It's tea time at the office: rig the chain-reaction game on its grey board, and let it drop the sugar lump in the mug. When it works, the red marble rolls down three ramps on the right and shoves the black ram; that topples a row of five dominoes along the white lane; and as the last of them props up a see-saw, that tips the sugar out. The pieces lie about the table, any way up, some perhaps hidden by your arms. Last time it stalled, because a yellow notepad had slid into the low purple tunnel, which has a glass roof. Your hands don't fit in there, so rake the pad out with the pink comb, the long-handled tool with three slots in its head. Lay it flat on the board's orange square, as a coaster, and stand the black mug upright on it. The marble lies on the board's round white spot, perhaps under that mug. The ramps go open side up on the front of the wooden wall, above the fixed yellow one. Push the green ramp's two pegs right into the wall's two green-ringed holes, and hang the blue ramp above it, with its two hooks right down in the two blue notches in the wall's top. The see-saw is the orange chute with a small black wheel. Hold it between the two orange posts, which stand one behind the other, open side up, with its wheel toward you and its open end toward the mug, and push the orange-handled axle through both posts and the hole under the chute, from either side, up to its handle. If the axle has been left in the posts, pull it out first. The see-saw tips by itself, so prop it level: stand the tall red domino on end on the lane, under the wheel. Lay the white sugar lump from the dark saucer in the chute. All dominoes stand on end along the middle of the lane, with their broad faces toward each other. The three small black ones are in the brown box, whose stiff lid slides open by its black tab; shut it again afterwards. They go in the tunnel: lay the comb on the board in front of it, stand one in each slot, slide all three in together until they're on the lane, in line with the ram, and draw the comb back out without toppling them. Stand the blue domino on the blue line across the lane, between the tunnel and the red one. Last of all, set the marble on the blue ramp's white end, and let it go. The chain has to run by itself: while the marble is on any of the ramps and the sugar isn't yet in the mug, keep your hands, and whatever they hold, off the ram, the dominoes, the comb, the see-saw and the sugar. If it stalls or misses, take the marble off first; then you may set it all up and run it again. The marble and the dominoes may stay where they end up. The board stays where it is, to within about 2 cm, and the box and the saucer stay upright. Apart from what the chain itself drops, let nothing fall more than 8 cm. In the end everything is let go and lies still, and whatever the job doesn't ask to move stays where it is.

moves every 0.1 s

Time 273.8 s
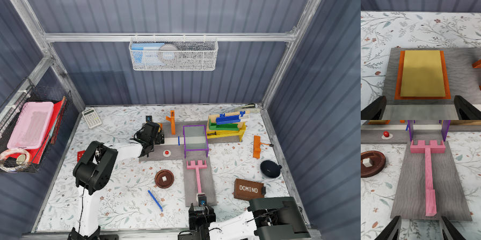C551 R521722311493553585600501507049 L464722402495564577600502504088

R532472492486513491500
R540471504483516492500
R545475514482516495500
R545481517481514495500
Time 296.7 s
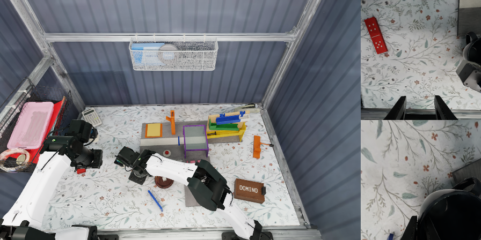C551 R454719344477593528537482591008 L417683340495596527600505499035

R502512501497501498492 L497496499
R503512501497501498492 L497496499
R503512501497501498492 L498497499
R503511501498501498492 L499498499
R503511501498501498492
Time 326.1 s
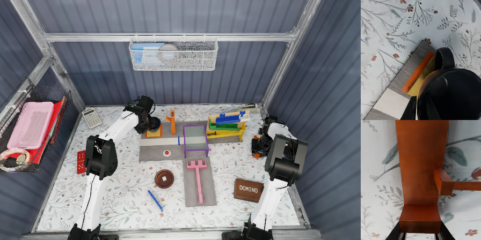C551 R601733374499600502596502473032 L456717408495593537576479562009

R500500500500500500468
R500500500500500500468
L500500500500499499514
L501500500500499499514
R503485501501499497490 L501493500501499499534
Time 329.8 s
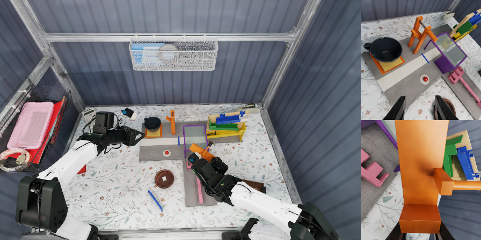C551 R539696349522552582545420539032 L458684375563559550575469442036

R467459513517493497490 L510468486515522494500
R465458515518491498490 L509461486518523494500
R463457515519490497490 L510454486520524493500
R468461514517492499490 L509454490519521493500
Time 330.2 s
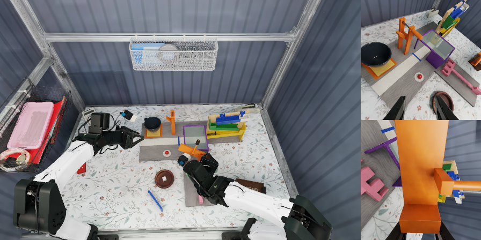C551 R528692352514544589532413538032 L458682371572555543564472428036

R465466513516489497490 L509458490518522492500
R463469514516486496490 L509464489517524492500
R460466519518484495490 L509463486519527492500
R460465522519483494490 L509461484520528491500
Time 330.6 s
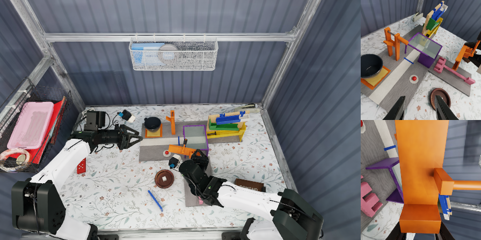C551 R518690355504535593516407534032 L459676368580549535549479416036

R461462525520482494490 L509467486520527493500
R463459526521481494490 L509474489519525494500
R467455528522482496490 L515490495513520495500
R471452528522484498490 L520500500508515495500
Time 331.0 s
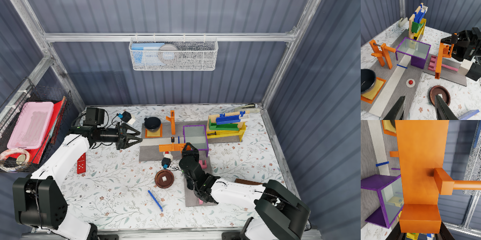C551 R509687363490525596497403525032 L460674365586545524533488406036

R475451525521486500490 L522504503505512495500
R481457522518489502490 L518497503505509495500
R486461520516492503490 L513491503506507494500
R490467518513494504490 L508485504507505494500
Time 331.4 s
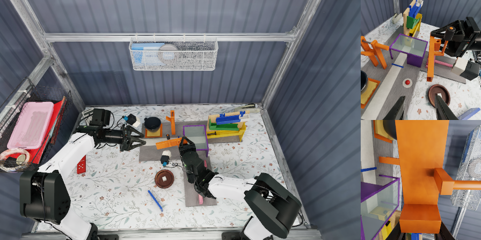C551 R506686369482518597487402516032 L463678365586547520529487405036

R492470515511495504490 L507485504507505494500
R493470513510496506490 L507485503506505494500
R493470512510497506490 L507485503506505494500
R493471512510497506490 L507485503506505494500
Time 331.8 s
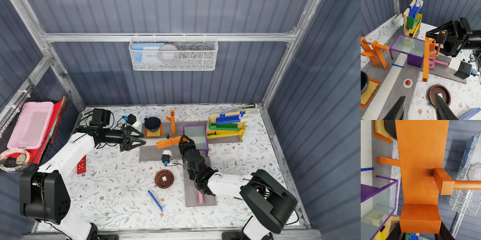C551 R505687372478518596482403514032 L463678365586547520529487405036

R494472512510498506490 L507485503506505494500
R495471512510498506490 L507485503506505493500
R495469509509499508490 L507485503506505493500
R495467507509499509490 L507485503506505493500
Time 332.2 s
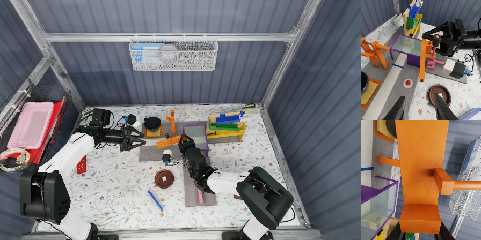C551 R505688374477518596479403513032 L463678365586546520529488405036

R495467505509500509490 L507485503505505493500
R495467505509500509490 L507485503505505493500
R496468505509501509490 L507485503505505494500
R496468505508501509490 L507485503505505494500
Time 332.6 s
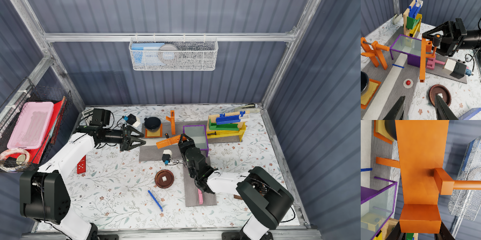C551 R505688374476517596479403512032 L463678365586546520528488405036

R496468505508501509490 L507485503505505493500
R496469505508501509490 L507485503505504493500
R497470504508501509490 L507485503505504493500
R497470504508501508490 L507485503505504493500
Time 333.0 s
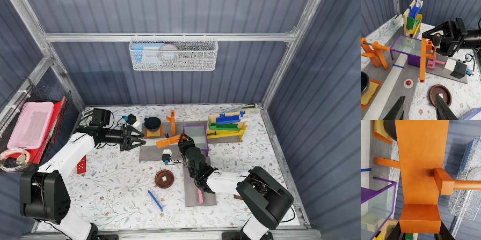C551 R505687374476517596480403512032 L463678365586546520528488405036

R497470504508501508490 L507485503505505493500
R497470504508501509490 L507486502505505494500
R497470504508501509490 L507486502504504494500
R497470504508501509490 L506487502504504494500
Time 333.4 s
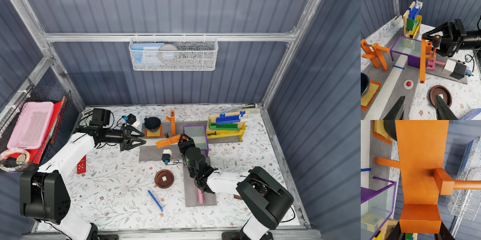C551 R505687374476517596480403512032 L464678365587546520528489405036

R497470504508501509490 L506487502504504494500
R497471504507501509490 L506487502503504494500
R497470504507501509490 L506488502503504495500
R497473504507501508490 L506488502503504495500
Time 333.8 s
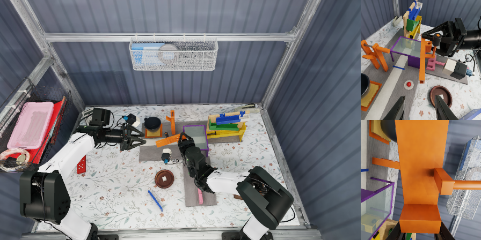C551 R504686375476516596480403511032 L464678365587545520528489405036

R498475503506501508490 L506488502503504495500
R498476503506501507490 L506488502503504495500
R498477502506501507490 L506488502503504495500
R498477503506501507490 L505488501503503495500
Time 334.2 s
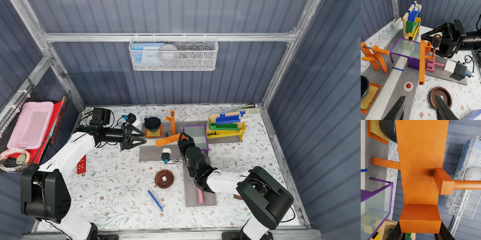C551 R504686375476515596481402510032 L464677366588543519526489404036

R498477503506501507490 L504490500503503496500
R498477502506501507490 L503493500503502498500
R498477502506501507490 L502495501
R498478502506501507490 L501496501
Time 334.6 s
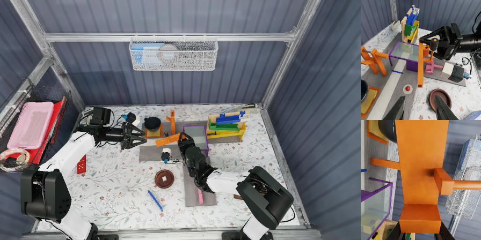C551 R504685375476515596481402510032 L465676365589542518525489404036

R499478503505501507490 L501496501
R499478503505501507490 L501496501
R498479502505501506490 L501496501
R499479502505501506490 L501496501
R499479502505501506490 L501496501
R498479502505501507490 L501496501
R499479502505501506490 L501497501
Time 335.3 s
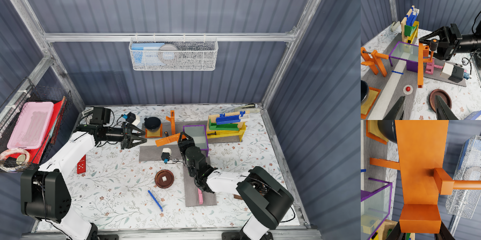C551 R504685375476514596481402510032 L465675366589541518524490404036

R499479502505501506490 L500498501
R499479502505501506490
R499479502505501506490
R500500500500500500490 L500500500
R500500500
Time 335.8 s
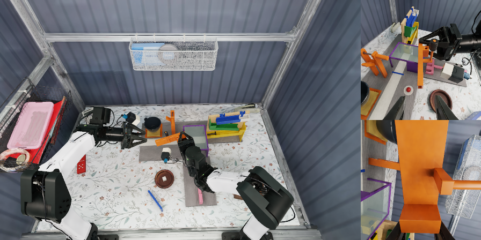C551 R504685375476514596482402510032 L465675366589541518524491403036

hold
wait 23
L500500500
hold
hold
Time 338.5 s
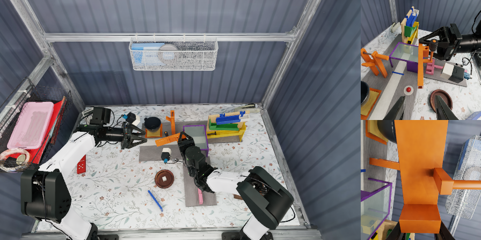C551 R504685375476514596481402510032 L465675366589541518524491403036

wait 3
R500488501503501503490 L500497501
R500480502505501506490 L500495502
R500474503506502508490 L500494502
R500470503507501509490 L500494502
R499469503507501509490 L500494502
R499473503506501508490 L500496502
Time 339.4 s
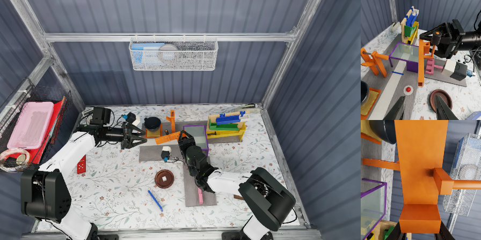C551 R504681375476511596484401507032 L465675366589541518524490403036

R498478503505501507490 L500498501
R498485502504501505490
R498490502503501504490
R498494502502501503490
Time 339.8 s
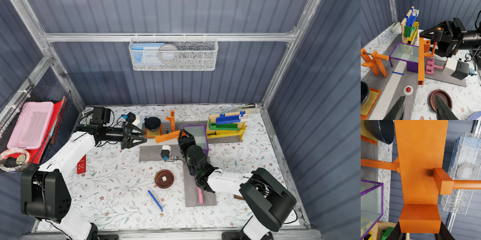C551 R504680375476509597486401506032 L465675366589541518524491403036

R498497501501500502490
R498500501
R498500501
R498500501
R498500501
R498500501
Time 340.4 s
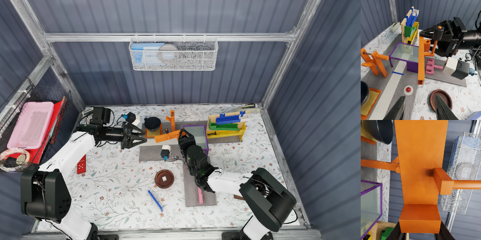C551 R504679375476509597486401505032 L465675366589541518524491403036

R498501501
R498502501
R498502501
R498502501
